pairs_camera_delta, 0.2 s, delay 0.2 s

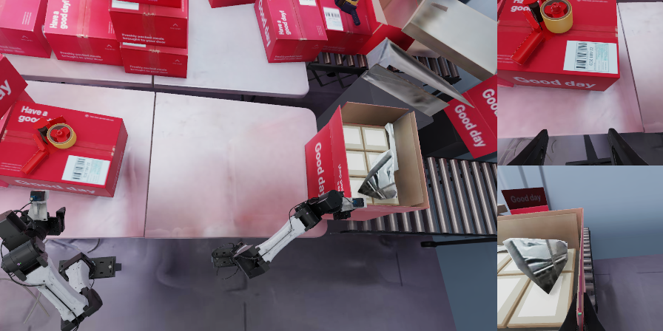R 412 155 1131, 93 6 35, 2 97 -23, 5. L -637 145 964, -18 -41 89, 97 8 23, 62. Camera 1415, 24 -31 -92

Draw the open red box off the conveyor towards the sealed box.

R: position x=-31 y=+27 z=-41 rotation rx=+0.2 ry=+5.4 rz=+5.5 grip=-5 | L: rotation rx=-0.1 ry=+0.0 rz=-0.1 grip=-1
